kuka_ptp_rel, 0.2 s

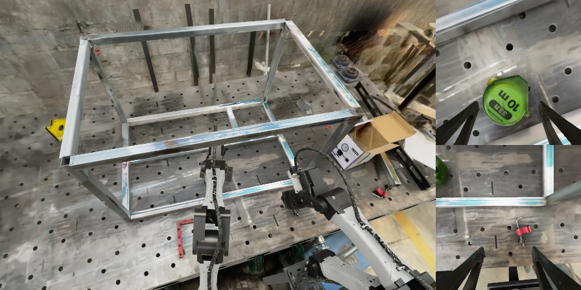R joints 4 63 54 -57 4 8, 252 -206 147, 40 -4 -91, -9 -100 0, 73. L joints -20 125 99 -42 3 4, 474 26 55, 34 -18 -92, -43 -90 2, 93. Camera 58 188 954, 52 -20 -83, -31 -95 3

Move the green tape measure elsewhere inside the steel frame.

R: GRIP(73.7)
L: PTP_REL {A1 0.09, A2 0.55, A3 -0.74, A4 1.34, A5 0.19, A6 0.31}
